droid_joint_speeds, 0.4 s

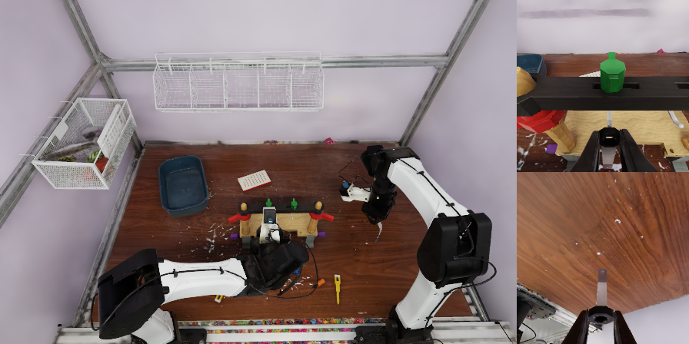R joints 6 101 89 -83 6 -48, 301 -292 139, -10 -13 -99, 81 -59 0, 21. L joints -69 88 48 -1 -64 -37, 267 32 169, 95 1 -31, 1 -100 -1, 21. Camera -121 63 886, 63 -1 -78, -1 -100 0

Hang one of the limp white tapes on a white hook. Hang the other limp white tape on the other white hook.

[0.00, 0.00, 0.00, 0.00, 0.00, 0.00, 0.91, 0.04, 0.02, 0.03, -0.01, 0.03, 0.00, 0.92]
